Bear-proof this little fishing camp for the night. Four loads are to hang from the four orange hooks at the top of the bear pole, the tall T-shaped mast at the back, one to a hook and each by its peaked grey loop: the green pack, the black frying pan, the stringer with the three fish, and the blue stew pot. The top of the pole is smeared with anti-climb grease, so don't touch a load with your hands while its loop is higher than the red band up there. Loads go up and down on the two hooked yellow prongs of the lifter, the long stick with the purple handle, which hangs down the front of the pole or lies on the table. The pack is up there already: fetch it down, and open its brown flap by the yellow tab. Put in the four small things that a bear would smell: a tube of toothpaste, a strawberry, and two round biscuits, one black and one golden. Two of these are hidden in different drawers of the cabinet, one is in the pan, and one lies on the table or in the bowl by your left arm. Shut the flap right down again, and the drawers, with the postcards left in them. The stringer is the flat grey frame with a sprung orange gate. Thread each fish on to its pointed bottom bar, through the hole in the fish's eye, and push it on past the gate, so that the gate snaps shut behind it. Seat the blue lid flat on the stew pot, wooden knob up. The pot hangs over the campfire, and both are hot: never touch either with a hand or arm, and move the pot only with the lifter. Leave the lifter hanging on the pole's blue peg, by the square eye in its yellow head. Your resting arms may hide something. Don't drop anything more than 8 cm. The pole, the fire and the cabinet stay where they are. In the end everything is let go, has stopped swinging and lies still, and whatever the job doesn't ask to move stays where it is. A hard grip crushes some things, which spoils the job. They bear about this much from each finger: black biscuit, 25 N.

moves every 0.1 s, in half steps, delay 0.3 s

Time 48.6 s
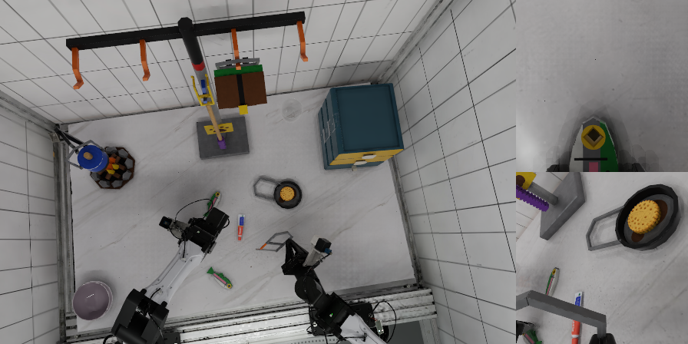C579 R524764250464545582572569493004 L443791256456588517542503591041

R491462510510504513497
R492470508508502509497
R493478505505502507497
R495486504
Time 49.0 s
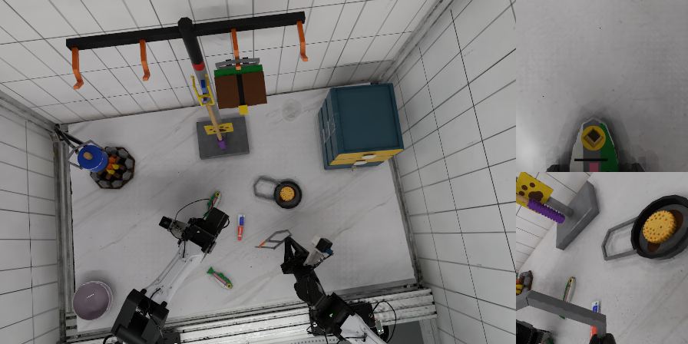C579 R523760251463539584567574495004 L443791256456588517542503591041

R496490502
R496494502
hold
hold
